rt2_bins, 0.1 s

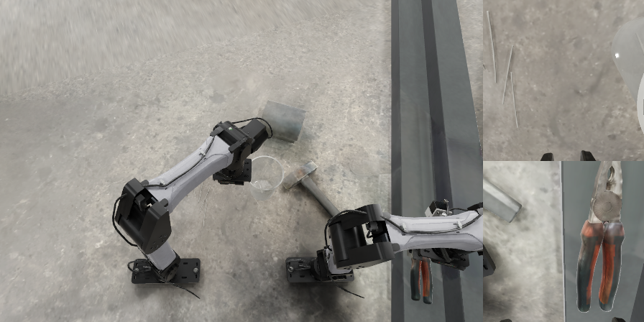R 10 -455 194, -2 -5 -100, -26 -96 5, 64. L 230 33 166, 6 4 -100, -4 -100 -4, 19. Camera -123 17 952, 47 -1 -88, -1 -100 1

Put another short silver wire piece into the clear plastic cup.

0 128 128 128 128 128 128 77 124 140 121 129 120 130 202
